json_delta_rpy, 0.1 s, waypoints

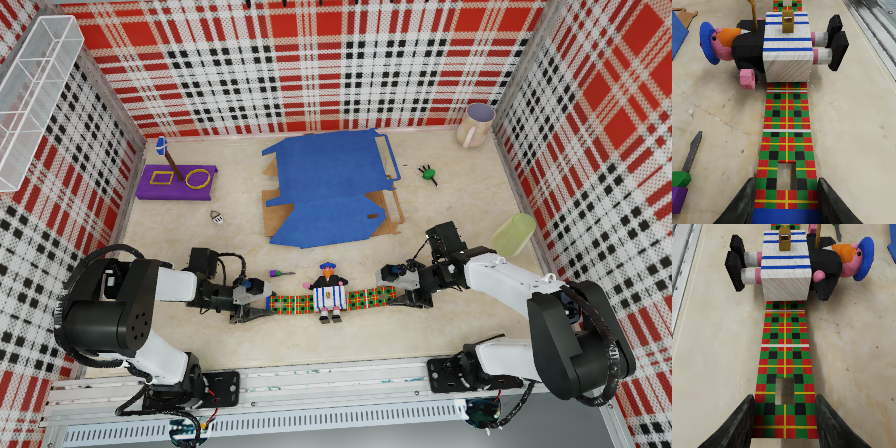R 181 -142 57, 1 71 -71, 100 -2 0, 45. L 186 145 21, 0 -86 -50, -100 1 -1, 45. Camera -111 3 874, 51 -3 -86, -6 -100 0

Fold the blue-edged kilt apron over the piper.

{"right": {"position": {"x": -5.9, "y": 12.8, "z": 26.6}, "rotation": {"roll": -23.9, "pitch": 1.9, "yaw": -0.7}, "grip": 0.32}, "left": {"position": {"x": -0.4, "y": 0.2, "z": 0.5}, "rotation": {"roll": 0.1, "pitch": 0.8, "yaw": 0.3}, "grip": 0.31}}
